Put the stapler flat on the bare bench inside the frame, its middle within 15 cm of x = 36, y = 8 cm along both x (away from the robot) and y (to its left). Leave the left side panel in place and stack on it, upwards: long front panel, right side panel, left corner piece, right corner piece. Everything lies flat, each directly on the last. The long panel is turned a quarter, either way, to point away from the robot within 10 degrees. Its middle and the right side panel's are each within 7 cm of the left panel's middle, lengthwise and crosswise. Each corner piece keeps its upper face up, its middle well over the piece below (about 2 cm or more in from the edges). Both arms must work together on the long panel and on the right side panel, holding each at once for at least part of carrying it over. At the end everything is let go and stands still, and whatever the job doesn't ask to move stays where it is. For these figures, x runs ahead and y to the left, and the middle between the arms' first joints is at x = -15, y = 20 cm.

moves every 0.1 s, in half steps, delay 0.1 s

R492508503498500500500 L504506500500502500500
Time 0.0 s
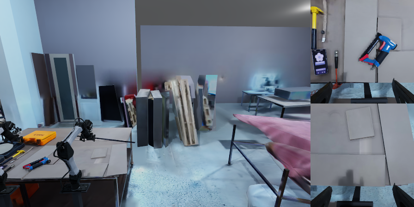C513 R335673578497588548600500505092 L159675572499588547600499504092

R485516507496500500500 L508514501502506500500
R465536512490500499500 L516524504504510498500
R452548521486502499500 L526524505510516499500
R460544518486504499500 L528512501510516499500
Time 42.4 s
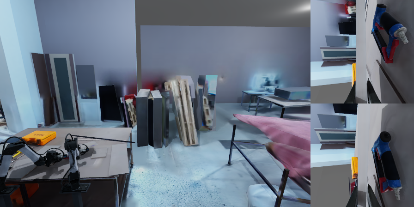C513 R279720618458523588513597481013 L244720596494520598511597481013

R433498545500474500490 L460498518502476502490
R431504545498474500490 L458502518500476502490
R433506541498476500490 L460506516500478502490
R432508539498476500490 L460508516500476502490
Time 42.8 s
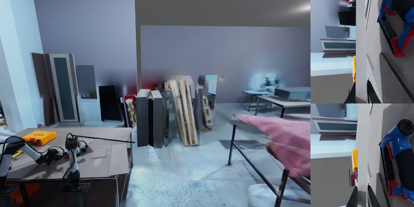C513 R268718627447522582515597484013 L236718601482520596513598483013

R427510541498474500490 L458510516500474502490
R430510539498476500490 L460510514500476502490
R428510539500476500490 L456510514500474504490
R424508538500474500490 L456508514502472504490
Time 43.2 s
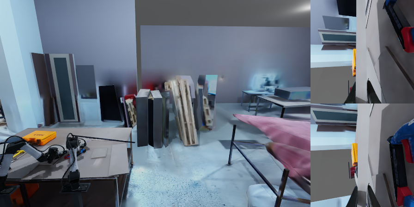C513 R258718635438523575517597485013 L229719606471520594516597484013

R426508535500476500490 L459508512502474504490
R424508534500474500538 L457508512502472504490
R420510534500474500538 L453510509502472504490
R423510526498476502526 L453510509502472504490
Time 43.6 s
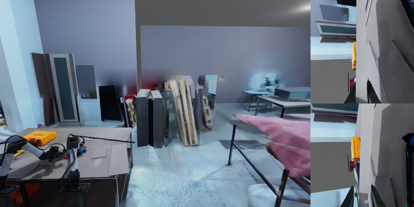C513 R248718644430522568520597489036 L224719610462521590517597485013

R416512513491472505506 L434508513504464502490
R407510506489468505505 L412506517506456505490
R433504489489474507500 L390504517509448507490
R467496470491482507500 L378502513509444509490
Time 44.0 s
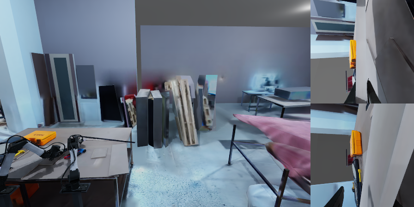C513 R238719651423523560523597493054 L220721614458525587520596482013

R510488459489490505500 L379500503509444511490
R541480454488496501500 L384498496511446513490
R545470454490498501500 L405492490513452513490
R563452472492504495505 L413488487513456513490
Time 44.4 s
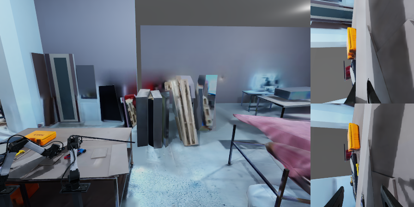C513 R239721646420526555526596492054 L206724618446528579524596483013

R576454484493508487505 L411486485512458515490
R582464488492510483500 L411488483512458517490
R585472495494512479500 L404492480510456519490
R586478501495516475500 L398496477508454519490
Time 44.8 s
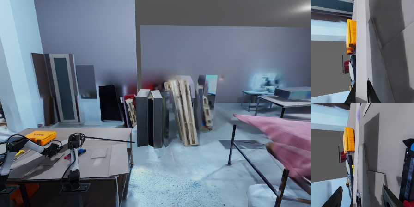C513 R251717645425535556535593488059 L198724620440528575527595486013

R574480502494516477500 L404496474508456521490
R577476510499518476507 L405496468508456521490
R581464516501518474507 L405498464506458523490
R574450522504518476500 L412498461506460523490
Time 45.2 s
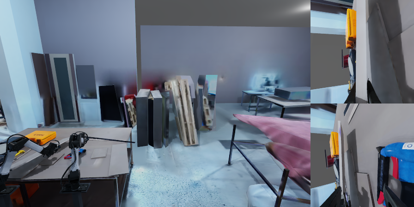C513 R264721645436552556550584480064 L188725621434528570529595489013

R577444528509520475500 L412510457504460523490
R581446529509520473500 L411524450501460524490
R574454524506520477500 L417530447498462524490
R580460526507520475507 L425540444495464526490
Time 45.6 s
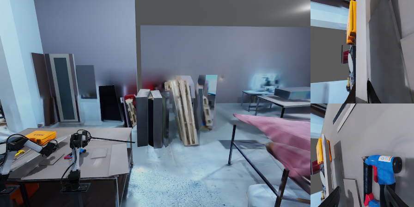C513 R276720649449562559562575476065 L181724623430526566531595496013

R584468527503522472507 L434548441491466527490
R574472524503520474500 L442550440491470525490
R577486528503522472500 L448548440491472525490
R582504527499524470500 L450542440491472525490
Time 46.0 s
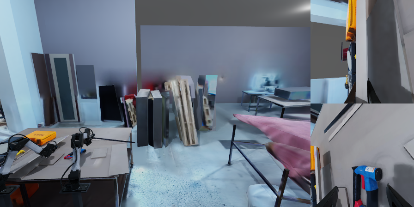C513 R289717653464568564573563474072 L177730623427526564531595497013

R576516526497522474500 L454536443491472525490
R582532527495524471507 L454528443491472525490
R586544527491526469507 L454522443491472525490
R576542524491524473500 L454516443494472523490
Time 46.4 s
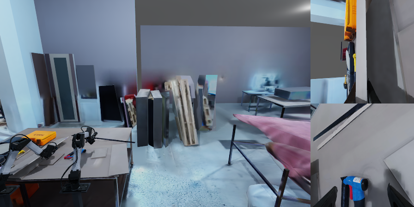C513 R300717657478572566580552470077 L177733623427526563531595496013

R578540526493526471500 L454512443494472523490
R582540527495526469500 L456512443494472523490
R576538524495524471500 L454512443494472523490
R580542522493526469507 L455508447496474524490
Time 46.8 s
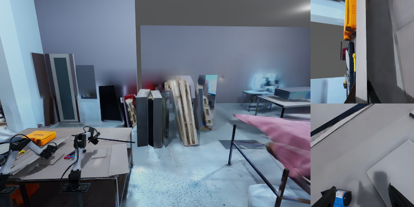C513 R311722662496575566585537463078 L177733622427526563531595496013

R584542523493528467507 L459504453496476524490
R576538520495526471500 L466500462496478522490
R580542520495526471500 L473496471496482520490
R586544521495526469500 L480492478496486516490
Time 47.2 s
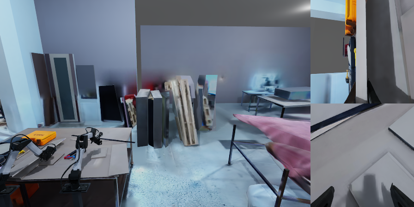C513 R321727666513576564588521457085 L174735618422523558526596497013

R581542518497526472500 L488490485499490512490
R575556516495526473506 L493490489499494508490
R565562517497524476506 L497490494502496504490
R553562514498522482500 L500490498
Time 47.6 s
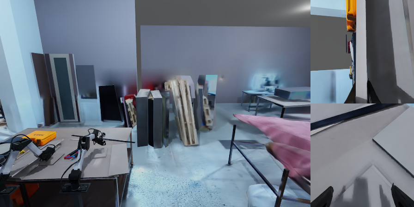C513 R333733671529573562587506451089 L171735616419520555522598496013

R539562508499518488500 L500490498
R529552509501516494500 L500490498
R521542508502516496500 L500490498
R515538506504514498500 L500490498
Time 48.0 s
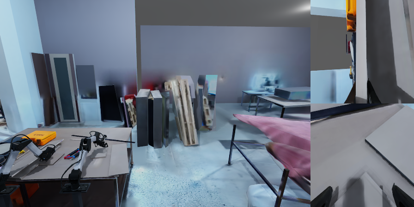C513 R338741673537572559586498449090 L171735616419520555522598496013

R514536503504514500500 L500490498
R512534499502514502500 L500490498
R510536497502514502500 L500490498
R510536499502514504500 L498492498
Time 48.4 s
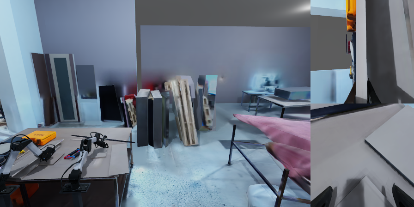C513 R338744674539571559585497448090 L171735616419520555522598496013

R510532499504514504500 L498492498
R508534499504512504500 L498492498
R508530497504512504500 L498492498
R507530493500512504500 L496492498
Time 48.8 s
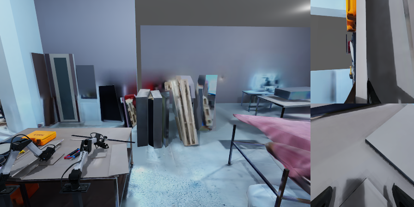C513 R339746675539570560585497448090 L171735616419520555522598496013

R507532489498512504500 L496492498
R507532489498512504500 L498492498
R507528491500514504500 L498492498
R507526491500514504500 L498492498
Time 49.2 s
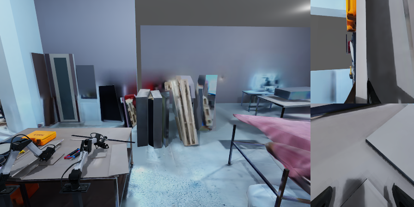C513 R339747675539570560585497448090 L171735616419520555522598496013

R507522491499512506500 L496492498
R503512494501510506500 L496492500
R502500498504508504500 L498492498
R502498500504506502500 L498492498
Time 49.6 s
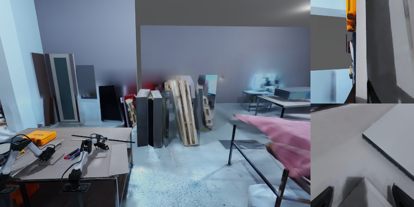C513 R339750674541571558583498444090 L171735616419520555522598496013

L498492498
L496492498
L496492498
L498492498
